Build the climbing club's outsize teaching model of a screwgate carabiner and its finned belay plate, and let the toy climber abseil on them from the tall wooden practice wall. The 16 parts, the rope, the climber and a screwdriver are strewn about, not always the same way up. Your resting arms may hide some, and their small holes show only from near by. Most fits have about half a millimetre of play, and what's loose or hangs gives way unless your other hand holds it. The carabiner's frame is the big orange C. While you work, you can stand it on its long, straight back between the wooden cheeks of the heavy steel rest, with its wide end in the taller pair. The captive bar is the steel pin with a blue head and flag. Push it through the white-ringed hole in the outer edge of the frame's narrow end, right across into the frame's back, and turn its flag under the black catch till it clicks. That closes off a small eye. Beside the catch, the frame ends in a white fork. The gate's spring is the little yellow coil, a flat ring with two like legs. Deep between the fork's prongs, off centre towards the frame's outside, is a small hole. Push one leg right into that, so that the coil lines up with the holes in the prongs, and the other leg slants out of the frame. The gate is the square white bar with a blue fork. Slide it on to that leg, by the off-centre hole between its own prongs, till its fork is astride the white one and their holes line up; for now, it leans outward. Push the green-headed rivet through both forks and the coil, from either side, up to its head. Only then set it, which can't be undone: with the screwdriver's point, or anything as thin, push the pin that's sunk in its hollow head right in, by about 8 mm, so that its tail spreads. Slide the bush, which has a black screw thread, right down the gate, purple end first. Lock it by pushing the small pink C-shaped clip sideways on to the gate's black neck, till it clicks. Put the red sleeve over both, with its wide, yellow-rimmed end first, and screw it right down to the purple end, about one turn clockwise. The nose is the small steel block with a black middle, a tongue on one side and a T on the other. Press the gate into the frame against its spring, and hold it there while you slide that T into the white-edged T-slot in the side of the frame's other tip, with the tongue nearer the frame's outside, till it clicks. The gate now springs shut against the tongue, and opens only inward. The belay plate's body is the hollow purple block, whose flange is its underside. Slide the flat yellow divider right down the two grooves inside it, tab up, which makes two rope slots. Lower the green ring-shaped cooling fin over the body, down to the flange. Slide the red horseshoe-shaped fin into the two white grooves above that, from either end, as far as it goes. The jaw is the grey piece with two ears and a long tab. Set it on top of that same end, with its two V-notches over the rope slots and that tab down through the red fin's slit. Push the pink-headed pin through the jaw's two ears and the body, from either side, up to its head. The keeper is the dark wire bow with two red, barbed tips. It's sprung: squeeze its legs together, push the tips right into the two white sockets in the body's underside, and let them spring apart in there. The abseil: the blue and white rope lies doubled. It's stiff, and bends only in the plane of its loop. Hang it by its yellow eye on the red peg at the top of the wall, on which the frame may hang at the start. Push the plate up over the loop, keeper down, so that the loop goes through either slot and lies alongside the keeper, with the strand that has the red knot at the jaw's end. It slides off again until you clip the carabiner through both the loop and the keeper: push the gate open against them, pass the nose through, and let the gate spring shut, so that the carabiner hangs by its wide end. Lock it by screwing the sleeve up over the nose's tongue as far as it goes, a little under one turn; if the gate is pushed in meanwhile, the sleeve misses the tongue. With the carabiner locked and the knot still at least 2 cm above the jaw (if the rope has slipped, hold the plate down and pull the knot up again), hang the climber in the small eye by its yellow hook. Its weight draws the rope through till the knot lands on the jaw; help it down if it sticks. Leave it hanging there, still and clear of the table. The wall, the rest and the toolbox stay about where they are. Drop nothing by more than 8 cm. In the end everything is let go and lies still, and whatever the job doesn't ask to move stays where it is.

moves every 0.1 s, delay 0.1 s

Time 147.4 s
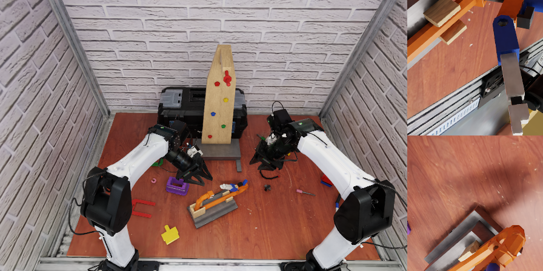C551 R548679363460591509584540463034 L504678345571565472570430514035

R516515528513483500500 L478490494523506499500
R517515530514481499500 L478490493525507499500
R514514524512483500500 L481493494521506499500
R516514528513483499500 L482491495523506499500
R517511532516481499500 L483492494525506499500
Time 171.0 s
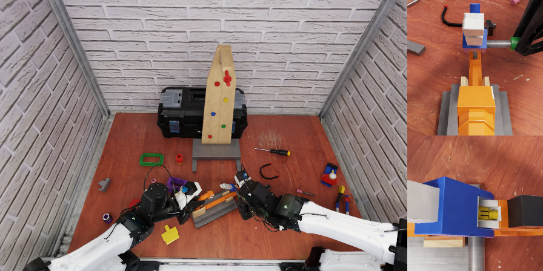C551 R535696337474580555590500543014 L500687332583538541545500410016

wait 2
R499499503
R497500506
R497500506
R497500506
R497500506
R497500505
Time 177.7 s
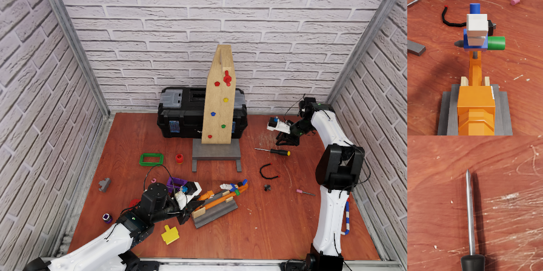C551 R583700406457588517527495596028 L500687333583538541545499411016

R499511498497496505500
R499511497496496505500
R497509495496497505500
R496507494495498505500
R495506492495499504500
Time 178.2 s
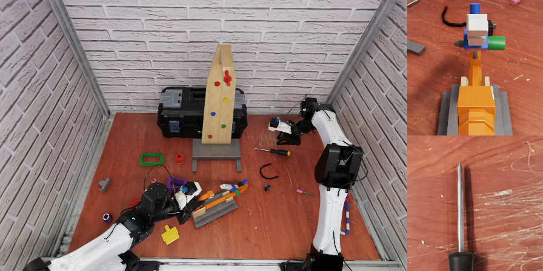C551 R585702408455588517523494597028 L500687333583538541545499411016

R495505493495499504500
R495506493495499504500
R496506494496500504500
R497504495497500503500
R499502497
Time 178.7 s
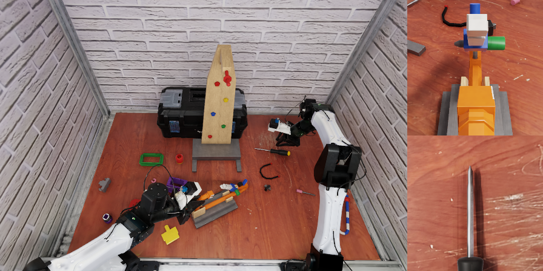C551 R584703407453587514522497597028 L500687333583538541545499411016

R500502497
R500502498
R500502499
R500502499
R500502499
R500502499
hold
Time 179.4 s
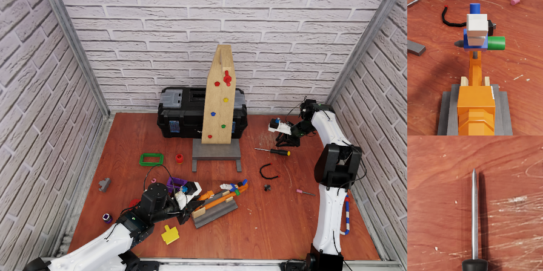C551 R584703406451586513523498597028 L500687333583538541545499411016

hold
hold
R492513502
R484523503500501500500
R480528505
R482516509503502499500
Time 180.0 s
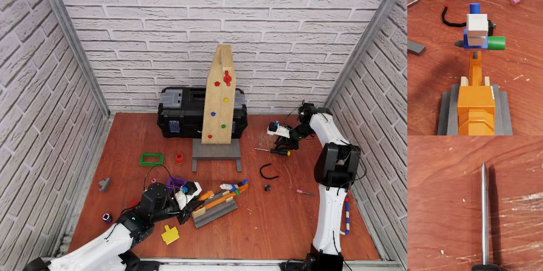C551 R582709404451587510523502597028 L500687333583538541545499411016

R484509514506502499500
R488508514506502499500
R491508512505502499500
R491506512504502499500
R492502510504501499500
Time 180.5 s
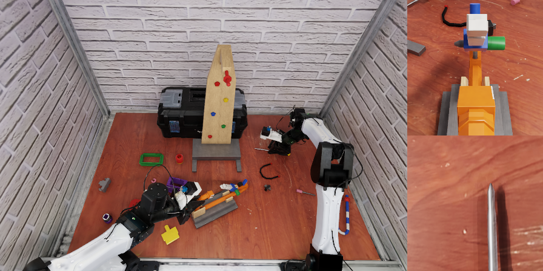C551 R577715405451586511524502597028 L500687333583538541545499411016

R493504508503501499500
R493506506
R493507506
R492508507
R492509506
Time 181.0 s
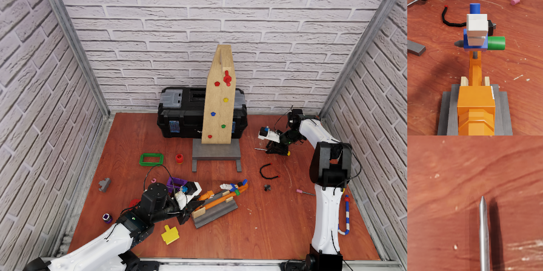C551 R576717407451586512525500597028 L500687333583538541545499411016

R493507505
R495504505
R497501505
R497500505
R497500505
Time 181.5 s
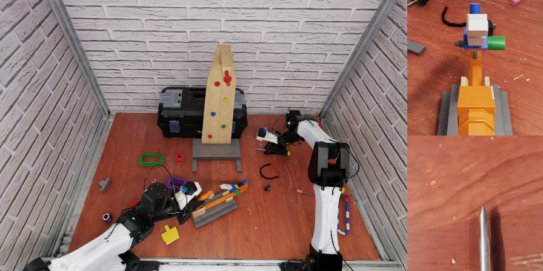C551 R574719407451586512525500597028 L500687333583538541545499411016

R497500505
R498500504
R499500503
R501500502
R501500502
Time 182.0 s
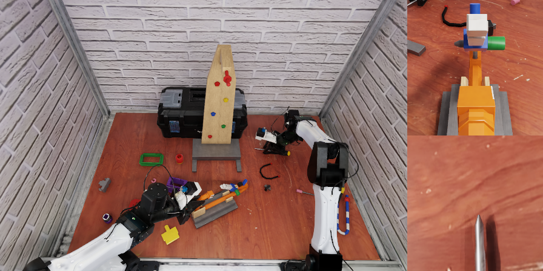C551 R573719408451586513525499597028 L500687333583538541545499411016

hold
hold
R500499500500500500472
R500499500500500500472
R500499500500500500490
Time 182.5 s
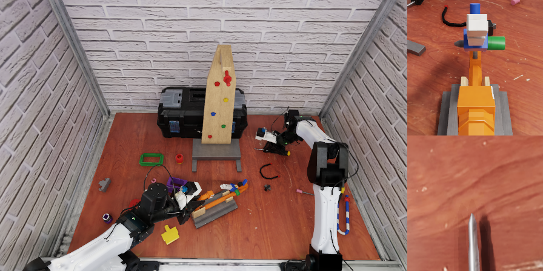C551 R574720408452587514525499597008 L500687333583538541545499411016

hold
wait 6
R499480498
R499461497500501499496
R491448485499507496496
R483441473500512493496
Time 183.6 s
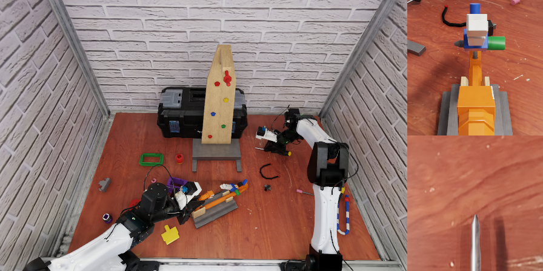C551 R574717407453587512526501597005 L500687333583538541545499411016

R477437458500516490496
R475434455503519489496
R481444463506520490496
R489457469507520491496
R494467473506520492496
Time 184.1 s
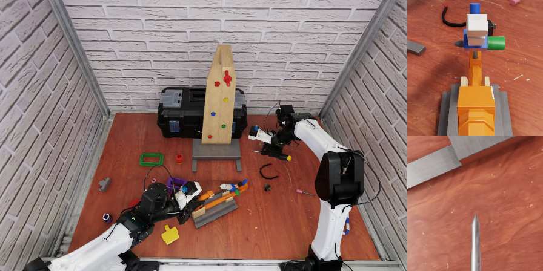C551 R563698388465593514540502592005 L500687333583538541545499411016

R499477486506515494496
R498476485508515495495
R497474481509515495495
R494471471509516495495
R494471482510512497495
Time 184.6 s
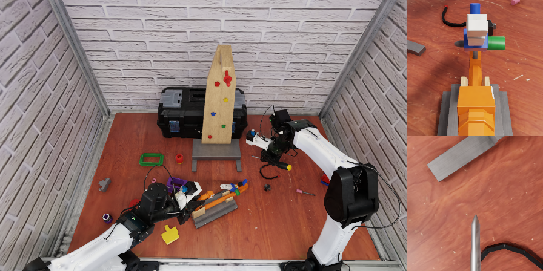C551 R560693377477596519555497583005 L500687333583538541545499411016

R496472482511513498495
R498477478511515498495
R497478469511517498495
R492476466513517500495
R493476468515519502495
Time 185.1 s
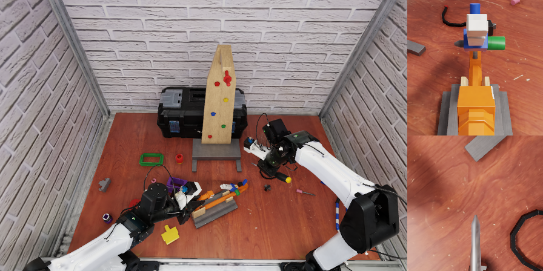C551 R555686363485595526565489575005 L500687333583538541545499411016

R496480473514519503495
R496485474514519504495
R495489474515519506495
R496491479514517507495
R494494479513516510495
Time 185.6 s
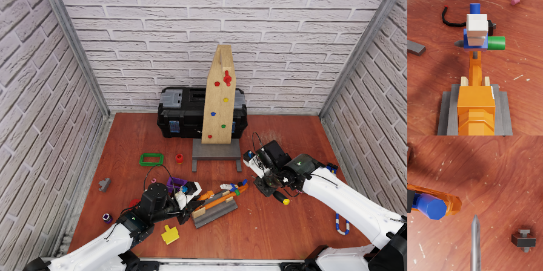C551 R551684345490593536575483563005 L500687333583538541545499411016

R491496481513516512495
R490499484512514511495
R488502483510513513495
R487504485510513514495
R488504487509511514495
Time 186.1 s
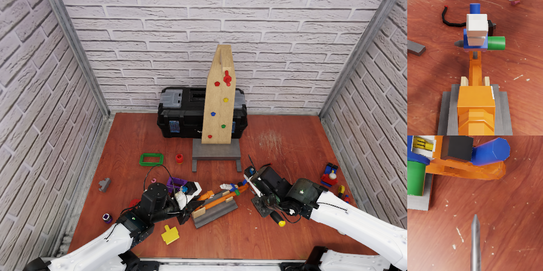C551 R548688332488590543583486554005 L500687333583538541545500411016

R488504491508510514495
R488502496508509513495
R488502497507508513495
R489500498506507512495
R490498501506506511495
